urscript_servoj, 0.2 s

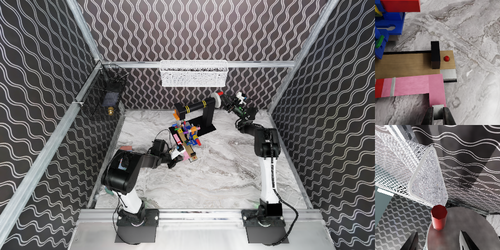R joints 2 145 102 73 -45 102, 621 -166 247, 60 72 35, 34 16 -93, 44. L joints -16 98 35 12 40 37, 309 105 40, 29 -74 -60, -92 -38 2, 11. Camera -125 62 900, 63 0 -78, 0 -100 0
servoj([0.0331, 2.5354, 1.7787, 1.2671, -0.7768, 1.7802]) # right
rq_move(134) # right
servoj([-0.2781, 1.7151, 0.6170, 0.2064, 0.6922, 0.6444]) # left
rq_move(224) # left

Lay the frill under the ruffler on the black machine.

rq_move(135) # right
servoj([-0.2602, 1.7269, 0.6468, 0.2206, 0.6430, 0.6375]) # left
rq_move(255) # left
